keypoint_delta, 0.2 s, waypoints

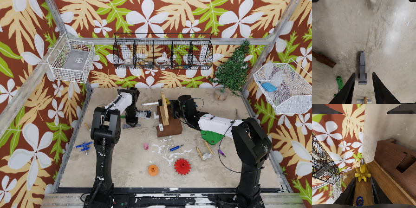R 90 720 604, -39 46 80, 8 88 -47, 34. L -138 830 545, 0 100 -1, 9 -1 -100, 35. Camera 874, 0 77 64, 100 0 0

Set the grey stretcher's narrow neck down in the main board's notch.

R500500500500496502501504498 L500525503501500510502498501
